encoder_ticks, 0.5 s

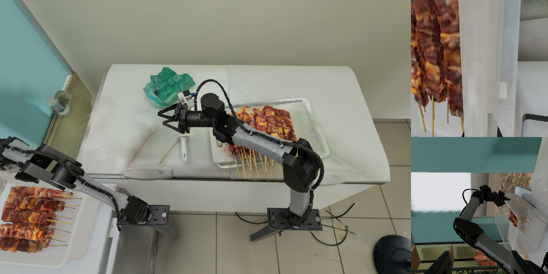R joints 52 110 90 15 -35 84, 274 201 314, 5 100 -8, 4 -8 -100, 59. L joints 68 129 108 -60 -19 -16, 122 768 56, -25 25 -94, 96 -4 -26, 12. Camera -151 34 973, 47 3 -88, 3 -100 -2
2645,3295,3067,2215,1651,3008,59,2826,3521,3278,1361,1834,1868,12

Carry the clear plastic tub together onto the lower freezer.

2645,3295,3067,2215,1651,3008,59,2832,3542,3237,1355,1794,1872,0
